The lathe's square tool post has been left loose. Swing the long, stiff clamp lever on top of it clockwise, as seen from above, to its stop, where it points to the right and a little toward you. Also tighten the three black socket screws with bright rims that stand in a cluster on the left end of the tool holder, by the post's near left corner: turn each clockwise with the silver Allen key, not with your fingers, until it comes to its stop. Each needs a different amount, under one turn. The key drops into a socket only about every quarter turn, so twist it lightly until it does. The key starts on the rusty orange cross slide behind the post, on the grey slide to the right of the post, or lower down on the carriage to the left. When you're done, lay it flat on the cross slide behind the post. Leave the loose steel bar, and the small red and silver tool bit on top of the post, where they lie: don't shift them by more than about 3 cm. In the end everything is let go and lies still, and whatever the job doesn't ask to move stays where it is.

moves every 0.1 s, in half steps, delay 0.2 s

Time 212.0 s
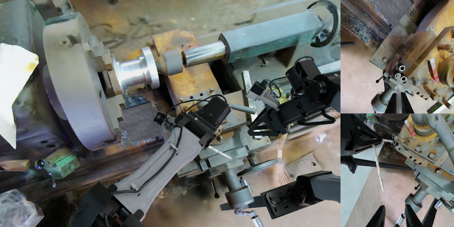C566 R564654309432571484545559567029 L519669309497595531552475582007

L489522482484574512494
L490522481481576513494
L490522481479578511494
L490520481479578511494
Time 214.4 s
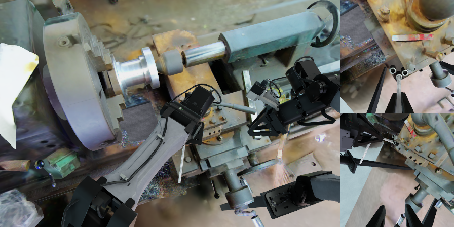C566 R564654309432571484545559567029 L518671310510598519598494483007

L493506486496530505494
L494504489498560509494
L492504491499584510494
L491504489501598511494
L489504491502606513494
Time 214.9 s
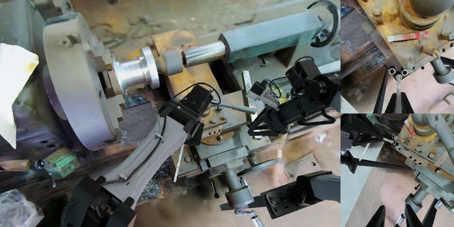C566 R564654309432571484545559567029 L518671311512598518595494470007

L488504489507610514494
L488504489508614515494
L488504489509614514494
L488504489509616514494
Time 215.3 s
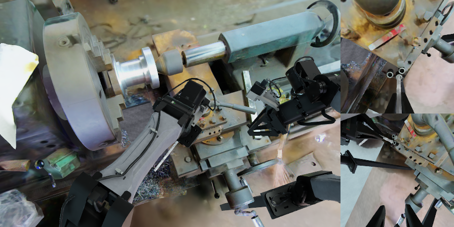C566 R564654309432571484545559567029 L517671311518598513572496431007

L486504488509616514494
L490504494514616512494
L490504499515616510494
L491504498512586508494
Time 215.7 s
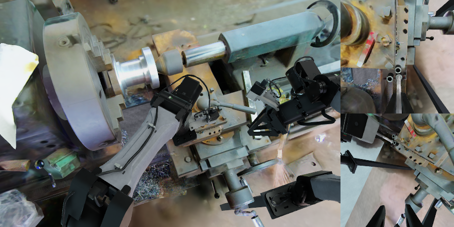C566 R564654309432571484545559567029 L517670312521597508528502404007

L493504496510572506493
L494504495509558505492
L494504495507552504492
L494504495507548504492
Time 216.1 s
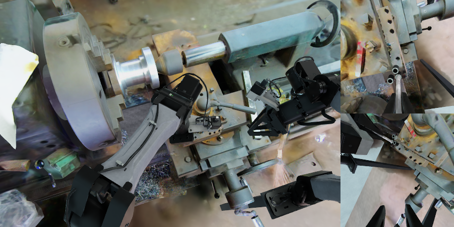C566 R564654309432571484545559567029 L517670312520598506506505400009

L495504496506546502492
L495504496505542504491
L495504496505540504491
L495504493505538504491
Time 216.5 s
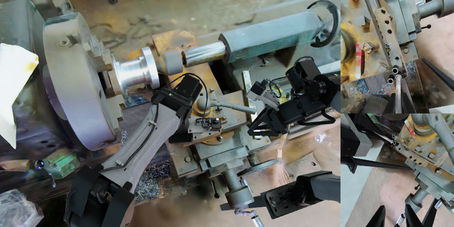C566 R564654309432571484545559567029 L517670312520598506501506400010

L495504496506536502491
L495504496506532502491
L497504495503532503491
L497504495503530503491
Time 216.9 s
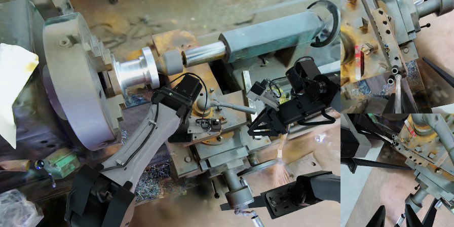C566 R564654309432571484545559567029 L517670312520598506498506400010

L503500500500504500491
L510498504496476499491
L512496505495462503491
L513496503495450506491
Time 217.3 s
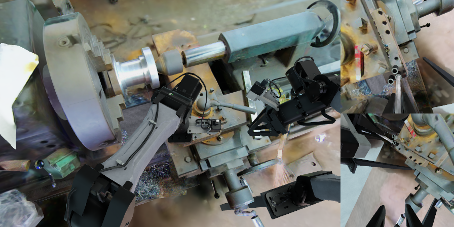C566 R564654309432571484545559567029 L517670312520598505497506400010

L509494505499456513491
L510492504505466518492
L511486502509476524493
L511482502510480525493
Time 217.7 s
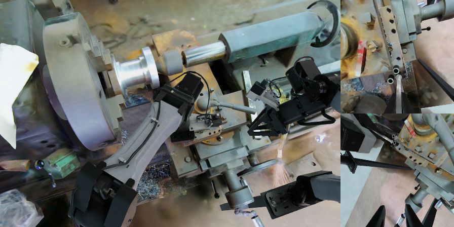C566 R564654309432571484545559567029 L518670312518598504511502401008

L511476502510482519493
L507470504511482512494
L507472504510480506494
L506472505509480502494
